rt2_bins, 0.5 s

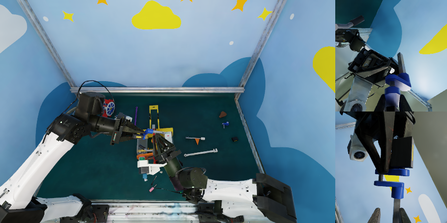R 195 -26 352, 77 48 42, -23 -41 88, 22. L 197 33 376, -9 -95 -31, 54 -31 78, 16. Camera -99 -61 871, 63 -1 -78, -1 -100 0

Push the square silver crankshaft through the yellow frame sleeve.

0 128 128 128 127 129 128 191 128 128 128 128 128 128 242
